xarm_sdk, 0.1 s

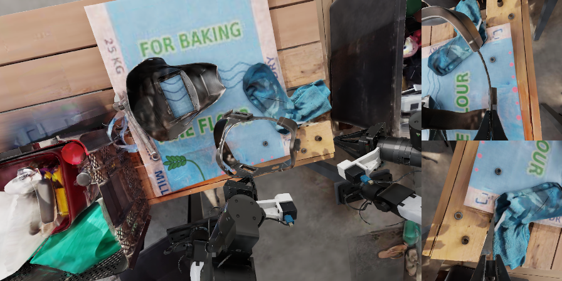R 249 -132 142, 12 42 -90, 93 27 25, 12. L 217 134 159, 24 -55 -80, -95 3 -30, 3. Camera 432 235 623, -19 -6 -98, -23 -97 10
right.set_servo_cartesian([248.9, -131.5, 141.9, 164.6, -21.1, 112.0])
right.set_gripper_position(110)
left.set_servo_cartesian([217.1, 133.7, 159.1, -159.2, -31.0, -103.2])
left.set_gripper_position(31)

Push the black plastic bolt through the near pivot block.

right.set_servo_cartesian([258.9, -125.1, 180.5, 159.3, -40.4, 102.6])
right.set_gripper_position(0)
left.set_servo_cartesian([251.3, 84.1, 187.0, -133.0, -34.3, -130.2])
left.set_gripper_position(0)
